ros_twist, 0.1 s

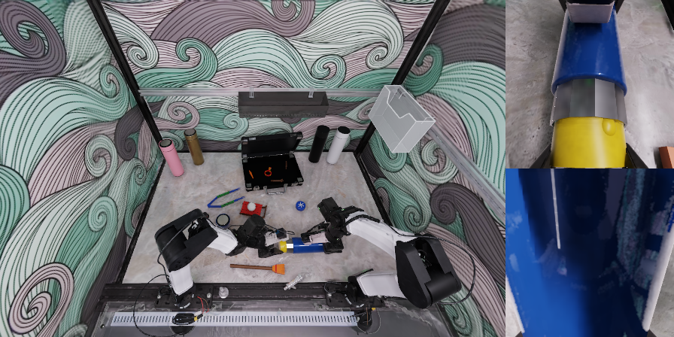R 178 -239 33, 0 2 -100, 100 3 0, 65. L 171 -49 34, 4 -81 -58, -100 -5 1, 50. Camera -131 56 876, 65 0 -76, 0 -100 -1

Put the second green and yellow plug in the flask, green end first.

right_twist: {linear: {x: 0.000, y: 0.000, z: 0.000}, angular: {x: 0.00, y: 0.00, z: 0.00}}
right_gripper: {position: 0.050}
left_twist: {linear: {x: -0.006, y: -0.007, z: -0.008}, angular: {x: 0.07, y: 0.03, z: 0.01}}
left_gripper: {position: 0.039}
